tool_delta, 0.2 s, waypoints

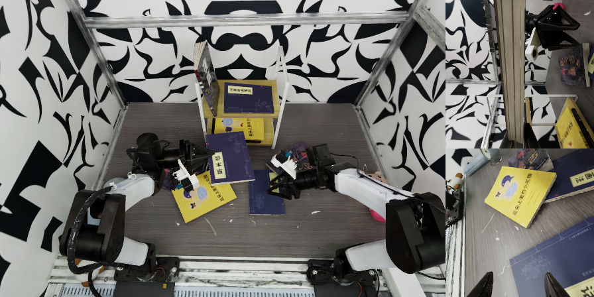R 151 758 363, -84 54 6, 35 45 83, 47. L -52 634 415, 100 1 10, -1 100 -3, 6. Camera 873, -2 82 57, 100 2 0

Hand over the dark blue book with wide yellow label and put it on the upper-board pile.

R500500500500500500501 L500493500501499504494
